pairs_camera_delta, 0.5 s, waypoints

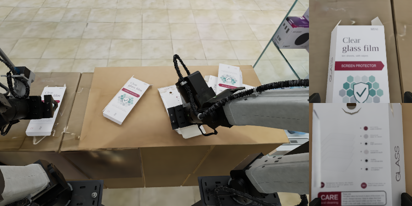R 102 41 623, -14 11 98, 96 -22 17, 85. L -372 7 586, -2 -7 100, 100 -3 2, 93. Camera 550, 2 -58 -82

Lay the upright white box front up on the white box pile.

R: position x=-8 y=-41 z=-53 rotation rx=-3.6 ry=-12.8 rz=+9.9 grip=-5 | L: position x=+72 y=-32 z=-25 rotation rx=-2.5 ry=+17.3 rz=-9.7 grip=+1
